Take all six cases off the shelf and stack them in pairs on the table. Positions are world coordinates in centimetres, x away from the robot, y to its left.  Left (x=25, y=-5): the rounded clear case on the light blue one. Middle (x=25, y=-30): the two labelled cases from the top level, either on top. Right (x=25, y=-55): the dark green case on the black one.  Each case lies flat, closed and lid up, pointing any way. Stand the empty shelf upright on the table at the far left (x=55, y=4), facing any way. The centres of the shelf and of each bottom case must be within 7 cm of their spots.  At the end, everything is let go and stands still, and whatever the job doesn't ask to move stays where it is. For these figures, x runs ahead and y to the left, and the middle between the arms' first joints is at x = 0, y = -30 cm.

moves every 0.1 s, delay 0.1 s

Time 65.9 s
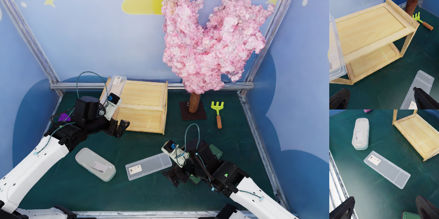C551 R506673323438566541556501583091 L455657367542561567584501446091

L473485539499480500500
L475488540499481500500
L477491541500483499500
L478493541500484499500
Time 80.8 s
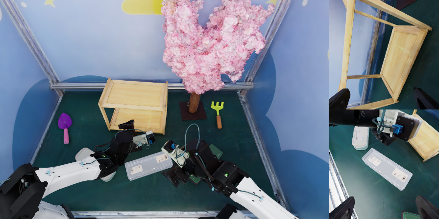C551 R506673323438566541556501583091 L469681369520535592522589461091

L485464526526485515500
L485466523525485514500
L487470519521487511500
L488474515518489508500
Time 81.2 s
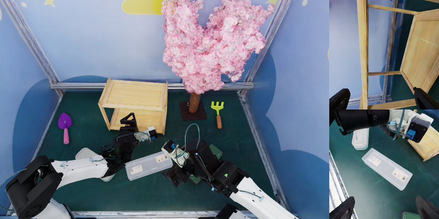C551 R506673323438566541556501583091 L468676376508517598508598483091

L488477512515490506500
L488479511514490505500
L488486510510491503500
L489491509507492502500
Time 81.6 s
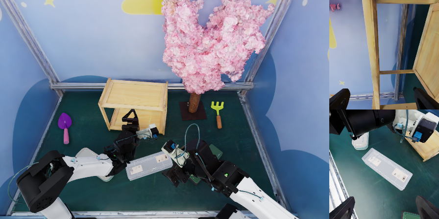C551 R506673323438566541556501583091 L467672379503505600500600495091

L489493506505493500500
L490493505504494499500
L491494503503495499500
L491495503502495499500
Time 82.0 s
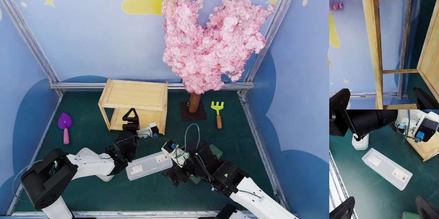C551 R506673323438566541556501583091 L467671380501502600499600498091

L491496503502495499500
L491496503502495499500
L492496503502496499500
L495498502502497499500
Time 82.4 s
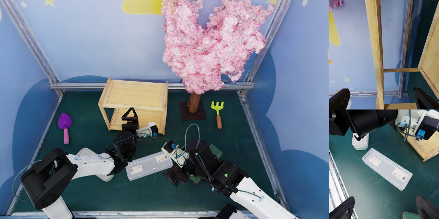C551 R506673323438566541556501583091 L466671381499501600499600499091

L497499501
hold
hold
hold
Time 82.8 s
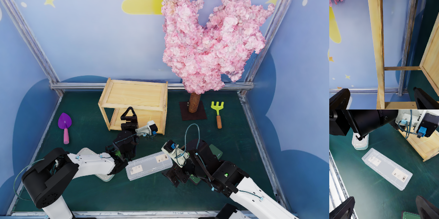C551 R506673323438566541556501583091 L465670381496500600500600500091

hold
hold
L501501508499501500460
L501501515499502501460
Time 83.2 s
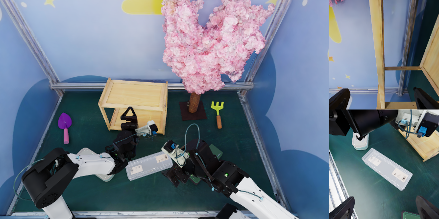C551 R506673323438566541556501583091 L465670381496500600500600500082

L501500519499501501461
L502503518498502501482
L504505514498502502491
L504506512498502502500
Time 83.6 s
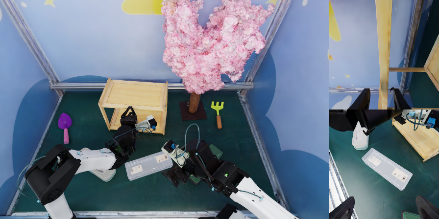C551 R506673323438566541556501583091 L463668387494498600501600502034

L504506511498502502500
L504506510498502502500
L504505509498502502500
L505505509497503502500
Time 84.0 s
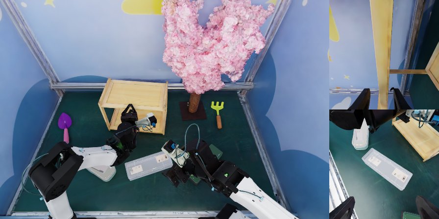C551 R506673323438566541556501583091 L463668390494498600501600502034

L504506509497502502500
L504506509497502502500
L503507506498502502500
L504508503497502502500
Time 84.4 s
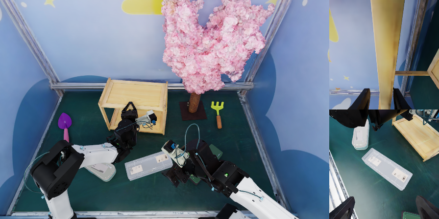C551 R506673323438566541556501583091 L463668393493498600501600502034

L504506501498502501500
L504505500498502501500
L504505500498502501500
L504505500498502501500
L504505500
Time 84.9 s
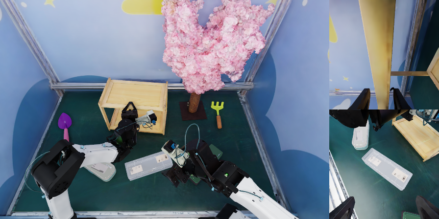C551 R506673323438566541556501583091 L463669393494499600500600501034

L503504500
L502503500
L502501500
hold
